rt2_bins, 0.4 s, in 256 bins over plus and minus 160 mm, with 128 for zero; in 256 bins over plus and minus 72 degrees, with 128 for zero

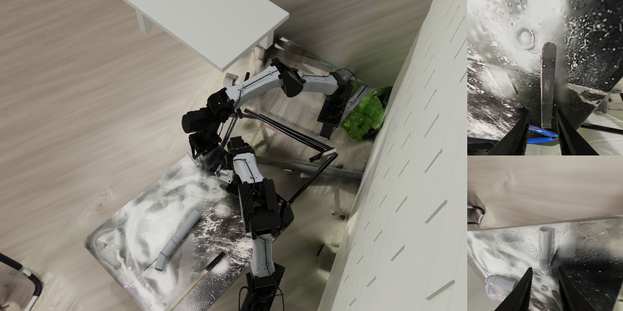R 377 46 47, 19 32 -93, -50 -78 -38, 37. L 182 126 36, -2 2 -100, -12 -99 -2, 40. Camera -65 780 1506, 19 -46 -87, -92 -39 0

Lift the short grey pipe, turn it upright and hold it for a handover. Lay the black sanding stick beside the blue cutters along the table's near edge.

0 132 134 109 129 128 128 155 128 127 110 128 128 128 144
